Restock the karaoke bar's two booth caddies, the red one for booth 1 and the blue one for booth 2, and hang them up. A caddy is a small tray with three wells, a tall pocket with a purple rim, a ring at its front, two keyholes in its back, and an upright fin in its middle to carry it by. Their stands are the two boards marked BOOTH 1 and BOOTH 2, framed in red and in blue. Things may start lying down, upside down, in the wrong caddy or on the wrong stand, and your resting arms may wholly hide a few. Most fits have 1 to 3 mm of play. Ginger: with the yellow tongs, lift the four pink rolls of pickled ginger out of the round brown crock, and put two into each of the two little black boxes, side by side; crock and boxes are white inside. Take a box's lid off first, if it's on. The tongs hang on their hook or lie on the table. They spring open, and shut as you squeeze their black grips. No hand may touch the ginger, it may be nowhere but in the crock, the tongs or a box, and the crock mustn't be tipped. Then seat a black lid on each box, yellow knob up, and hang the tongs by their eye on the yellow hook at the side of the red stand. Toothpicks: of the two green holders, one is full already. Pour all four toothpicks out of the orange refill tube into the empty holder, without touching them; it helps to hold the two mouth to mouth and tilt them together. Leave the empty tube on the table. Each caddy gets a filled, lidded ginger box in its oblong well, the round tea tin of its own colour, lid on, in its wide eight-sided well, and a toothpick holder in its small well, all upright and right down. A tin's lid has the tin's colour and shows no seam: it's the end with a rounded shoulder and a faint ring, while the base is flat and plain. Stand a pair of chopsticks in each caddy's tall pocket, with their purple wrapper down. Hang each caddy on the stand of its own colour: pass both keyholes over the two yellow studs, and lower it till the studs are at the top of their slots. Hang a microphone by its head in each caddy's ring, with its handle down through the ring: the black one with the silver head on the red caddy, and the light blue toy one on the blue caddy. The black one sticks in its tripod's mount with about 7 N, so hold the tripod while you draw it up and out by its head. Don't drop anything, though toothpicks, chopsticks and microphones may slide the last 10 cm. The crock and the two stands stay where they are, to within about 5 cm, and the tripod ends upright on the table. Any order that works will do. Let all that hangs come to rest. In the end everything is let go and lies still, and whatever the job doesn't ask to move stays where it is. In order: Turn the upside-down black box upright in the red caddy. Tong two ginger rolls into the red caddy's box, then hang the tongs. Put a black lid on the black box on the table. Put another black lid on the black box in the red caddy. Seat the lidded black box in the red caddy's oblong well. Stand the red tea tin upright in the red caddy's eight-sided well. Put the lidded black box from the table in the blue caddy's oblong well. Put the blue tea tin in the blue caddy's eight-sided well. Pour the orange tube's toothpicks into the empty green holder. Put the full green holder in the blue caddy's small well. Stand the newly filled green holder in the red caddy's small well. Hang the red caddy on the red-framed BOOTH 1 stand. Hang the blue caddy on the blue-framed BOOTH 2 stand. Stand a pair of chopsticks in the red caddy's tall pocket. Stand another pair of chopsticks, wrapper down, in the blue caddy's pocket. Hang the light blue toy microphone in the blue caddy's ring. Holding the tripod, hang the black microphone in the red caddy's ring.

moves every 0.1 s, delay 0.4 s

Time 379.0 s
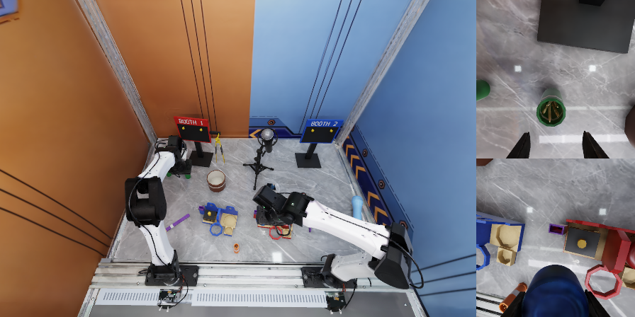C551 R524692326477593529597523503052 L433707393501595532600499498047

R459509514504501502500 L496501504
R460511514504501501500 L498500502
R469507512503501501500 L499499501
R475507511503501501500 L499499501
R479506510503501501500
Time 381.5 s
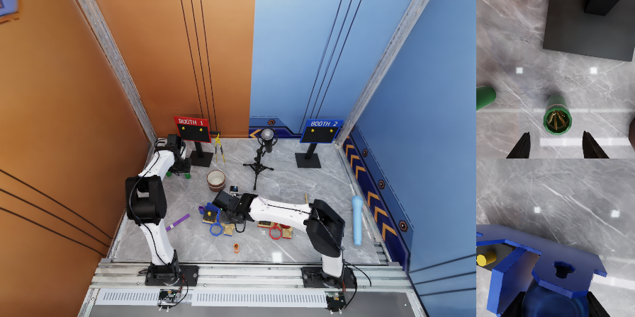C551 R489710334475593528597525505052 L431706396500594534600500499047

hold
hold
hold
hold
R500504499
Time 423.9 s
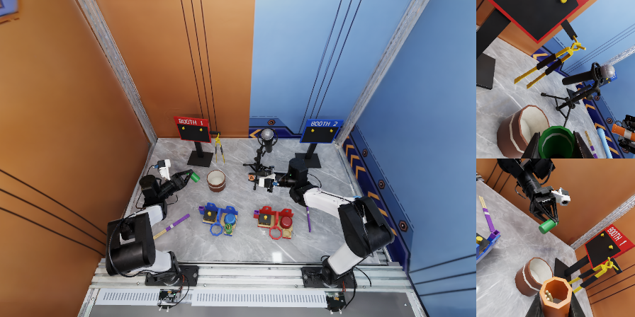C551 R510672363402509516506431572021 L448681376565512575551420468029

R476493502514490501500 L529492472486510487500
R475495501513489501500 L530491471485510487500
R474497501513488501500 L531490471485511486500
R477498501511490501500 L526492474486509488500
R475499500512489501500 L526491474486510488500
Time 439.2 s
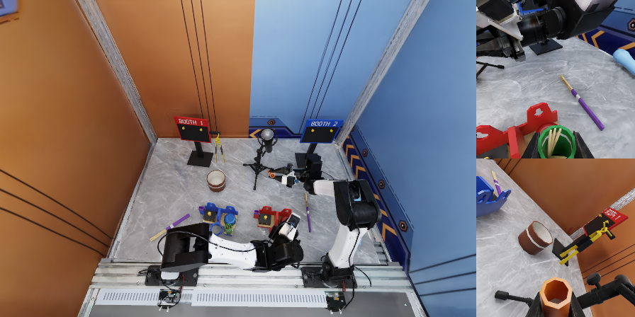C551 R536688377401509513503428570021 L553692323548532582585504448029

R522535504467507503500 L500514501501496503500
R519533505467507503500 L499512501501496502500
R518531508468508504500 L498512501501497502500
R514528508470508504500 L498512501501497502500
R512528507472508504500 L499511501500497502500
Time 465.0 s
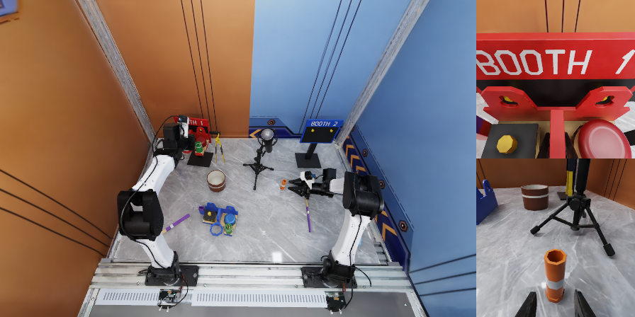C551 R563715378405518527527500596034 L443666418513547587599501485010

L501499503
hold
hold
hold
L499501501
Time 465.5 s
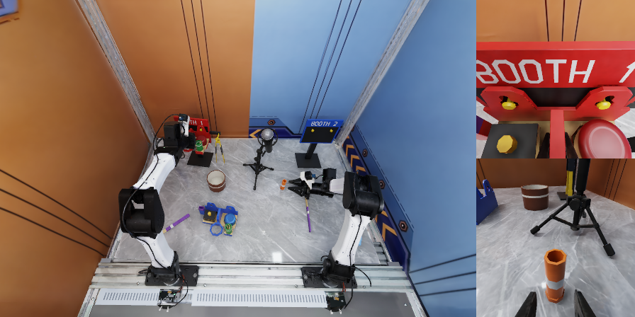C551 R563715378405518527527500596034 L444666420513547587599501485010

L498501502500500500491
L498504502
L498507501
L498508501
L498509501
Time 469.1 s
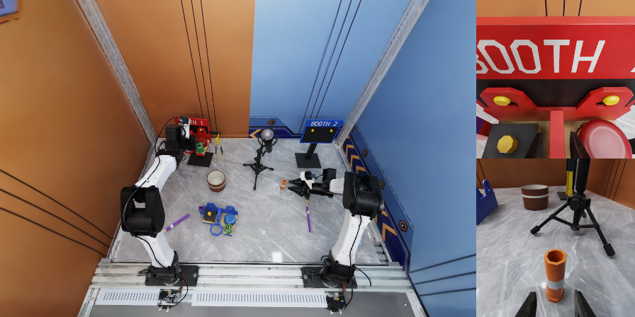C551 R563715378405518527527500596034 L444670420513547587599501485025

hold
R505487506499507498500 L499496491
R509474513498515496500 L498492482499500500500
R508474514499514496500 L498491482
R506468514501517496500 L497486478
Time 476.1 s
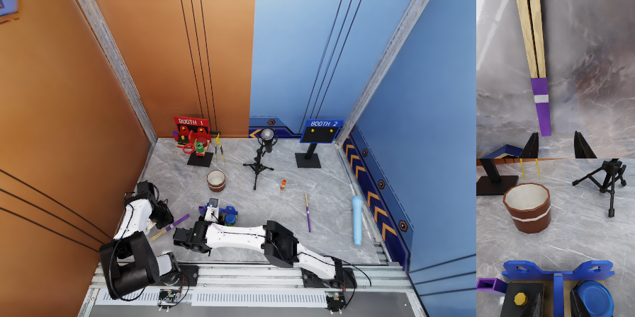C551 R478702337515553584598501481028 L424715334516597517440495580032

hold
hold
hold
hold
hold
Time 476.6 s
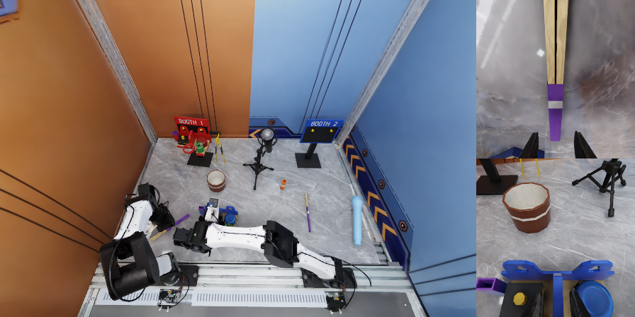C551 R478702337516553584598501481028 L425716331517597514439499579032

R499507501 L500506504500500502500
R499513502499500501500 L500511507501500503500
R499513502 L500511507501499503500
R498513502 L499513506
R497512502 L498512505500499503500
R497511502 L498512504
R498510503 L498511504
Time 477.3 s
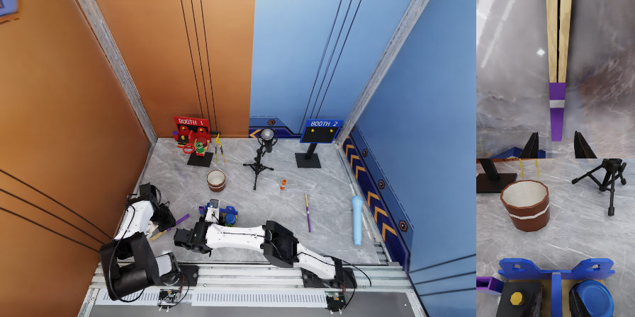C551 R478704337516553583598500481028 L426717332518597514439499579032

R498509503 L497511504
R499509503 L497510503
R499508503499501500500 L498511502499501502500
R500509504 L498511501
R500507503 L498509501
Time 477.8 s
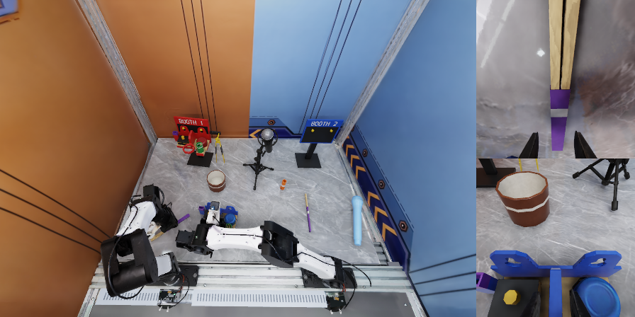C551 R479708337515553584598500482028 L427721332517598514439499579032

R499504503 L497507501
R499502504 L497504502
R499502504 L497504502
R499502503 L497504501
R499502503 L497504501
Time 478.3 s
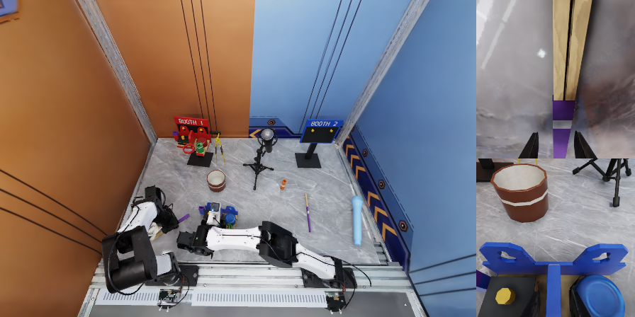C551 R479711337516553583598499482028 L428723332517598513439500579032

R499501503 L498503501
R499501502 L498502501
hold
R498499500
R498499499
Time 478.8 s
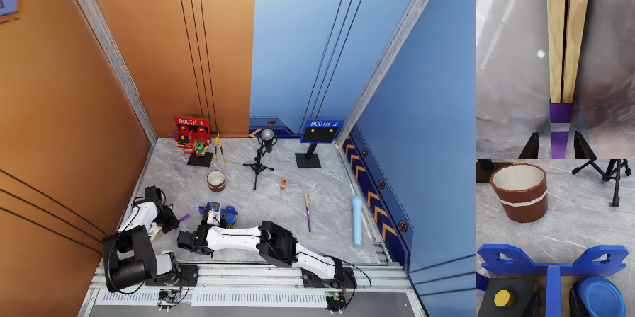C551 R479711337517553583598499481028 L427724332516598513439499579032

R498499499
hold
hold
hold
hold
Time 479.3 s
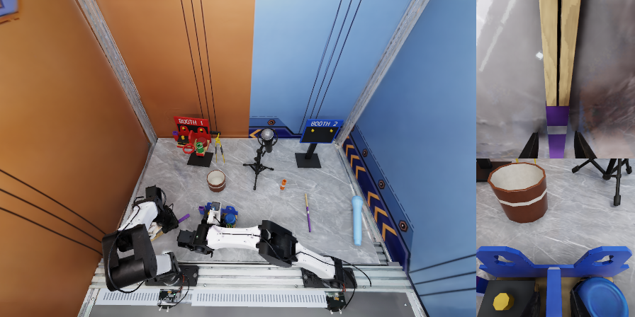C551 R479712338516553583598500481028 L427724332515598513439499579032

R501500499500500500473
R501500499500500499473
R501500499500500500490
R501500500500500500491
R501500500500500499491
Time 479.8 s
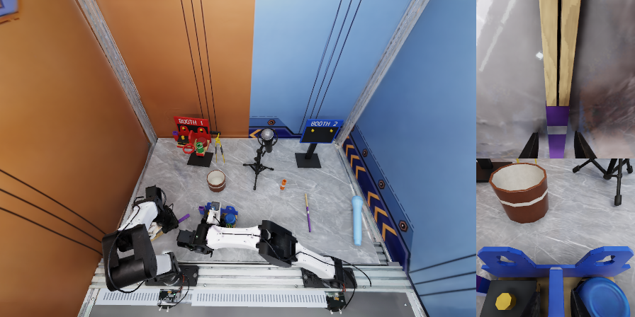C551 R479711338516553583598500481019 L427724332515598513439499579032

R501500500500500499491
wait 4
L501500499499500499494
L501500500499500499494
L501500500500500499488
L501499500500500500488
L500499501500500500488
L500499501500500500491
L500499500500500500492
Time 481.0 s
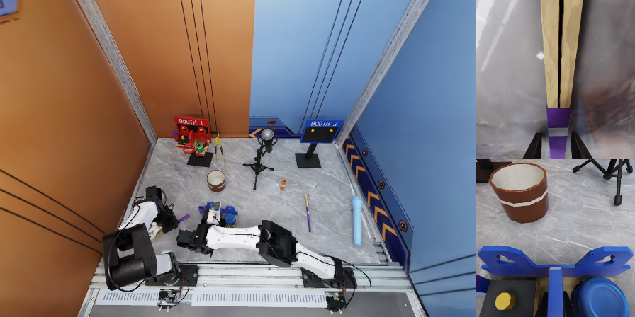C551 R479712338516554583598500481010 L427725332516598512439500580025

L500499501500500500492
L500499500500500500495
L500499501500500500504
hold
hold
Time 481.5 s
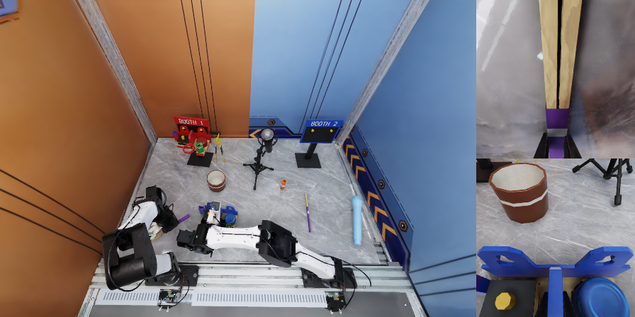C551 R479712338516554583598500480010 L427725332516598512439500580014

hold
hold
hold
hold
hold
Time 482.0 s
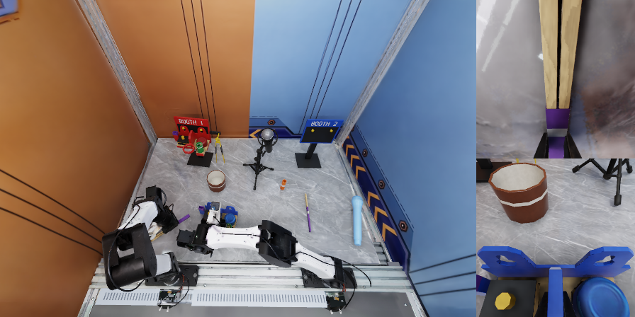C551 R479711338516554583598500480010 L427724332516598512439500580014

R503491499500499498491 L502488495498500499500
R505482499499499497491 L504475489496500498500
R500473501500498500491 L502468495501506500500
R494465503501497504491 L500469501507511502500
R504459508502496507491 L500475502510516504500
R515453512503495509491 L501479502511518505500
R517453513503496510491 L501484501509515504500
R518453517504498512491 L501484505510515504500
R519459519505498513491 L500483508511516505500
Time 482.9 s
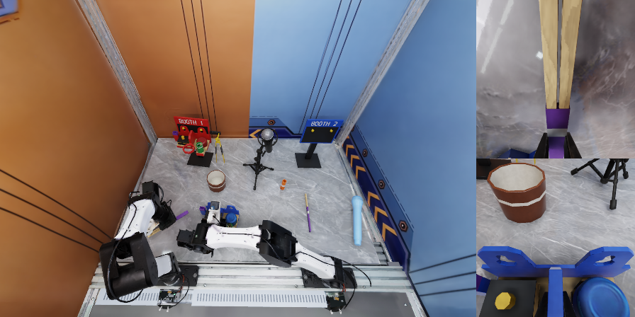C551 R480710337518554582598494482010 L427715333515598515444496583014

R523468516504497510491 L500482510511516505500
R526468518504497510491 L499479513512516506500
R524465520505497511491 L499478515513516506500
R521466518505497512491 L499479515512515506500
R522466519506497512491 L499478517513515507500
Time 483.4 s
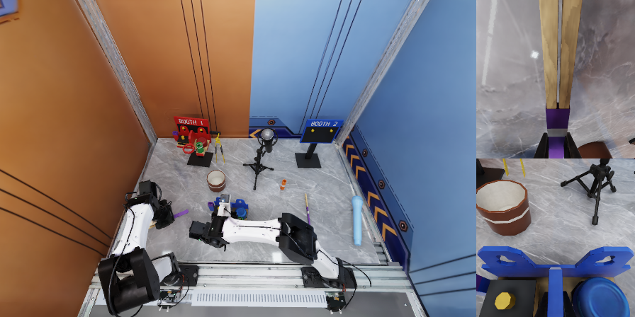C551 R492702340516555582599492486010 L427709334513596524461483590014

R523468520506497511491 L499477519513516508500
R522470519506497511491 L499477520513515508500
R523469521506497511491 L499475523515515509500
R523468522506496512491 L498473526516516509500
R521469521506496511491 L498473526516515509500
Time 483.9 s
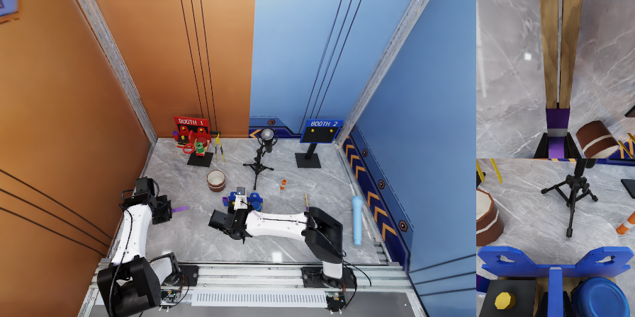C551 R508698345515556581599490489010 L427702339512594533478470593014

R521468522507496511491 L497471529516515510500
R521469522507496511491 L497471530516515511500
R519471521507496511491 L497473529515515510500
R521470523508496511491 L497473531516515511500
R521468524508495512491 L497471533516515511500
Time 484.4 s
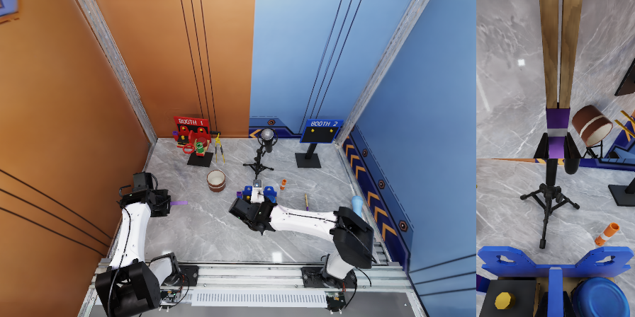C551 R524694351514558580599489490010 L427694345511590542497458591014

R518469523509495512491 L497472532516514511500
R519466525509495512491 L497470535517514512500
R518465527510494512491 L496469535517515513500
R516466526510494512491 L497470534516514512500
R517465527512494511491 L496468536517514513500
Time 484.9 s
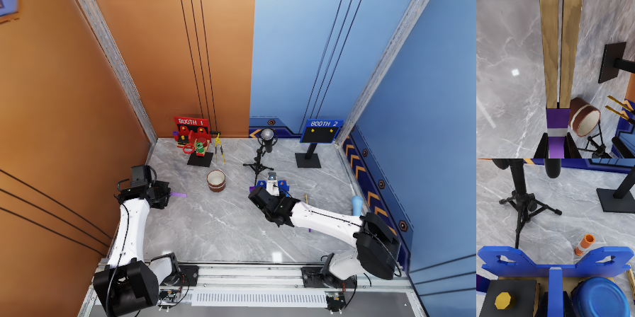C551 R539692357513560579599488492010 L426686353510585552517447583014

R517464528512493511491 L497467538518514513500
R515463528513493511491 L497468536517513513500
R517460530514494511491 L497466538518513513500
R516458532515493511491 L497465539518514514500
R514458531515493510491 L497466538518513514500
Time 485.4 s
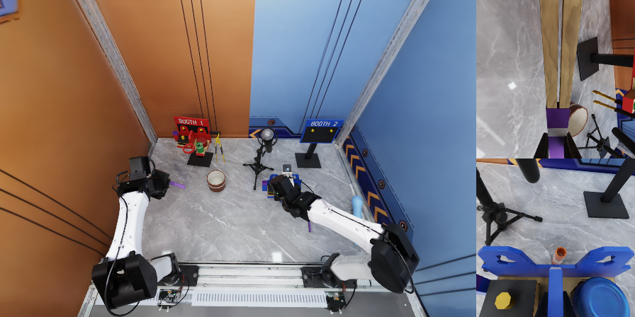C551 R553690363512563577599489494010 L426679362510579560535441572014

R516455533516494510491 L497465539518513515500
R516450536518493509491 L497464539519513515500
R514446538519494509491 L497465538518512514500
R515442542521494508491 L497464539519512515500
R515443545520493507491 L497463540519513516500
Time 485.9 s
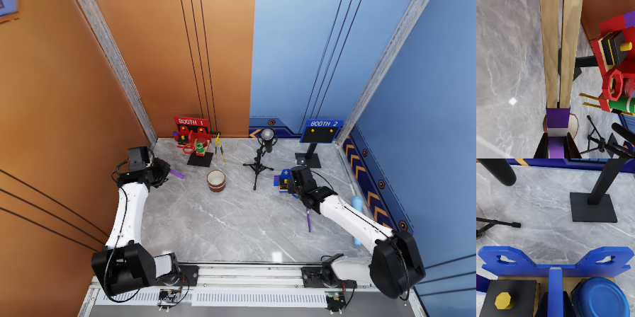C551 R567690369510566574599491494010 L425671373510573568553438558014

R515447543520493507491 L498464539519512515500
R518447544519494506491 L498463540519512516500
R518446544520494505491 L498463540520512516500
R517446543520494504491 L498464538519511516500
R519446543520494503491 L498462540520511517500
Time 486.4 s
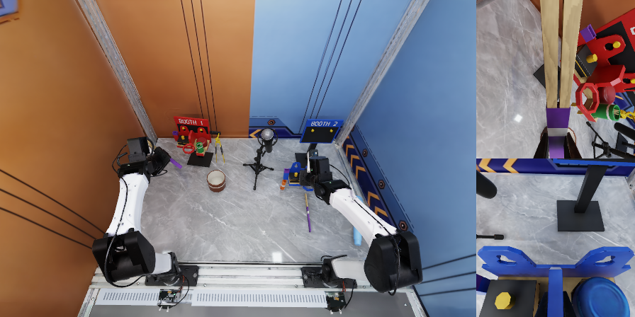C551 R579686377507567574600495494010 L424664384510565575568441543014

R520446544519494503491 L498460543521512519500
R514448540519495502491 L498463537520510516500
R512449538519495502491 L498463538521511518500
R511450536519495501491 L498462540522511520500
R511450538519495501491 L498460545525512522500
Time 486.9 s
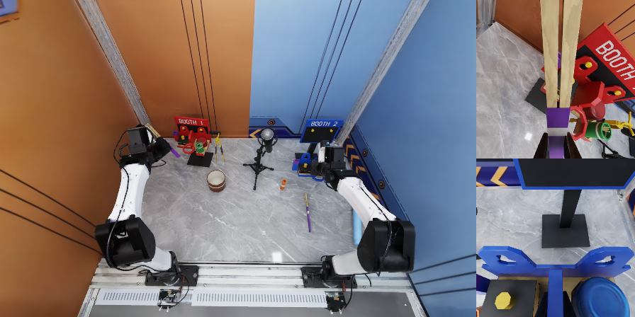C551 R591683387506567574600498494010 L423657396510557582581448526014

R512450537519496501491 L499460545526512523500
R505452529518495500491 L500466532521509518500
R501453527518495500491 L500467529521508517500
R501453527518495500491 L501468527521508517500
R500454526519496500491 L501470523519506514500
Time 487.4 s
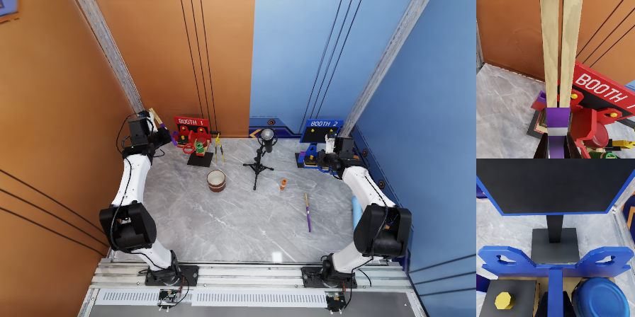C551 R599680396505566575600500494010 L422651410511546588592462508014

R501455526519496500491 L501474522518506514500
R501455526519496500491 L501474520518506514500
R500453525519496500491 L501474520520506516500
R499453522519497500491 L501475519520506516500
R498453519519497500491 L502476515518505513500
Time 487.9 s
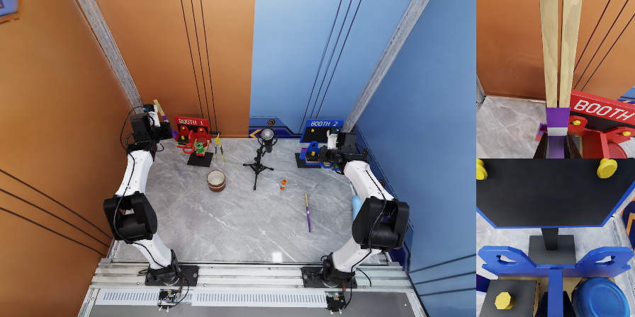C551 R601679400504566575600500495010 L421649418512536593597478496014

R498453518519497500491 L502482511514504510500
R498453518519497500491 L502489508511503507500
R498453519519497500491 L502495507509503506500
R498455518518497500491 L502499507508503505500
R500459516517498499491 L502501507507503505500
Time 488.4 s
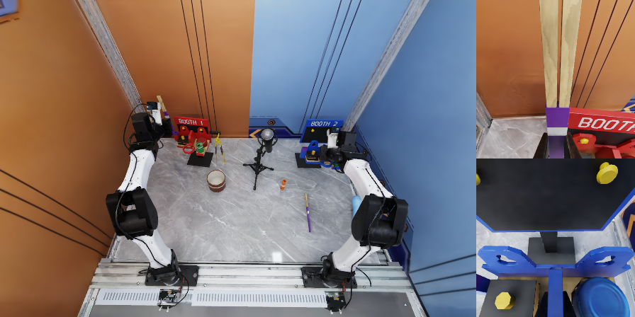C551 R602679402503566575600500495010 L421646423513527596599492489014

R501466513515499499491 L502498506507502504500
R501472510512500499491 L501495505507502503500
R501477507510500499491 L501492504508501503500
R501484505507500499491 L501492504508501503500
R501491504505500499491 L501492504507501502500
